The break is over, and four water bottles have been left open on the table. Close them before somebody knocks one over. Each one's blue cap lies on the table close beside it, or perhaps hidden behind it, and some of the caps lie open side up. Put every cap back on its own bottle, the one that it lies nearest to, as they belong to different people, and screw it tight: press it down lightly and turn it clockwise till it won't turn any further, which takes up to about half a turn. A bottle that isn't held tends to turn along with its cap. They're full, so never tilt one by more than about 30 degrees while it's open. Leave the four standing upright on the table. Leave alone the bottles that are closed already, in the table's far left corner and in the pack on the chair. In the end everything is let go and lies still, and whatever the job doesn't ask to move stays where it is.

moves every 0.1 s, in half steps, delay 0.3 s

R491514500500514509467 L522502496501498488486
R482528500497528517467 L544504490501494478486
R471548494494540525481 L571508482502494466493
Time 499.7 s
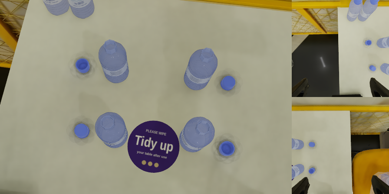C572 R590597288508587549599499487093 L414601311508590543599498485093

R459552493493546528500 L586502475503494459500
R452558487493552528500 L597500472505494454500
R450560488491556528500 L602498472503492450500
R448566487489560529500 L608500471501494446500
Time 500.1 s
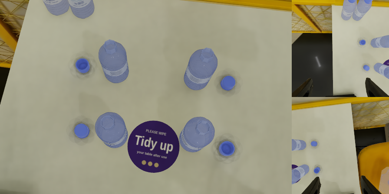C572 R587604287505590543597506476061 L420603309515590542599490486080

R448570489489564529500 L611498472500494445500
R446574488489566527500 L613496473500496443500
R444574489489566527500 L614492475499496441500
R442572490488566526500 L614488475499496441500
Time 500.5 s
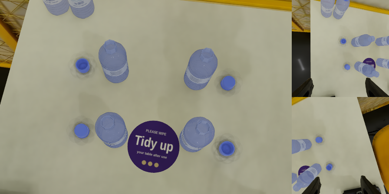C572 R577616284500594534587516454060 L435606303534585541594469487080

R442572490485566525500 L615486477498496439500
R441574483482566522500 L614480475499498436500
R441580479475566523500 L613476478499498436500
R439584478473564522500 L613472478498500435500
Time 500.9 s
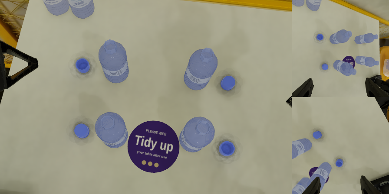C572 R567629281496597524568520430060 L453610297554575538583446488080

R440584480472562520500 L611466479498502435500
R442576481475556516500 L609462478495502434500
R444572480474552515500 L608456476495502432500
R455562479476544511500 L606452472494502430500
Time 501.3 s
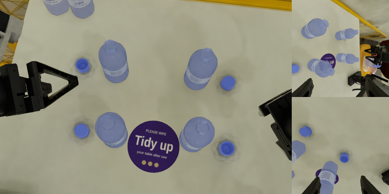C572 R557642278492599513544515412060 L470613290572560534566426489080

R463556478477536508500 L603450474494502430500
R476534482484526503500 L596446475494500430500
R488518488490516502500 L592444479494500430500
R496506491494510501500 L586446477490500432500
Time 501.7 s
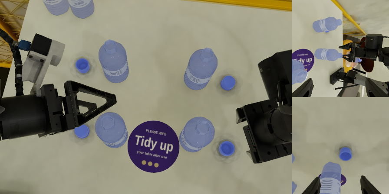C572 R549653275487599503523506403060 L486616282587542526545411493080

R499506487493506499500 L579446476488498433500
R502506486493504499500 L570448476488498437500
R501506484492502497500 L564452477489498439500
R502506486492500497500 L551464483490498450500
